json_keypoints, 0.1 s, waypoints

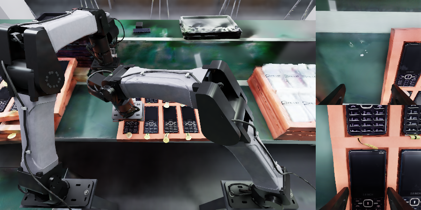R 256 108 41, 27 0 -96, 2 -100 1, 62. L 417 209 94, -2 1 -100, 1 -100 -1, 70. Camera -64 0 537, 61 1 -79, 1 -100 0
{"right": {"points": [223.2, 108.5, 156.7, 254.9, 149.5, 40.8, 256.3, 67.2, 41.4]}, "left": {"points": [419.8, 208.2, 213.9, 417.7, 163.7, 93.7, 416.6, 254.0, 94.2]}}

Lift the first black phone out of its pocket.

{"right": {"points": [231.3, 93.8, 203.8, 263.3, 135.9, 88.7, 264.7, 54.6, 88.1]}, "left": {"points": [417.4, 202.9, 214.1, 415.5, 157.7, 93.9, 414.3, 249.0, 94.3]}}
